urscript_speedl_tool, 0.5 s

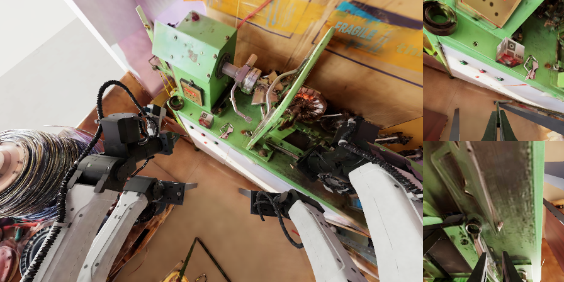R 294 512 64, 2 99 12, -75 9 -66, 17. L -149 454 156, 44 73 52, 90 -39 -21, 4. Camera 666, -5 96 29, 100 5 0

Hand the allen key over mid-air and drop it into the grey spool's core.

speedl(in_tool([0.000, 0.000, 0.000, 0.00, 0.00, 0.01]), a=5) # right
rq_move(210) # right
speedl(in_tool([0.002, -0.070, -0.061, 0.28, 0.03, -0.33]), a=5) # left
rq_move(255) # left
